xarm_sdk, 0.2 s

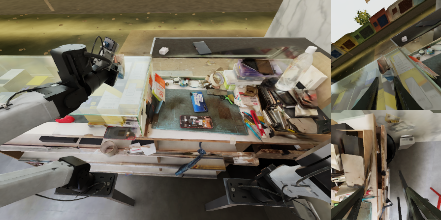R 123 -529 125, 17 -28 -94, -98 0 -18, 89. L 359 228 283, 98 -8 -19, -17 -86 -48, 32. Camera -90 -1 549, 64 5 -77, 5 -100 -2
right.set_servo_cartesian([123.5, -528.7, 124.9, -169.3, -16.2, -93.0])
right.set_gripper_position(825)
left.set_servo_cartesian([358.6, 228.2, 282.9, -111.9, -58.9, -75.8])
left.set_gripper_position(298)

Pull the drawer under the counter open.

right.set_servo_cartesian([122.5, -538.3, 104.1, -166.7, -15.0, -93.7])
right.set_gripper_position(832)
left.set_servo_cartesian([358.5, 228.5, 282.8, -112.1, -58.9, -75.8])
left.set_gripper_position(293)
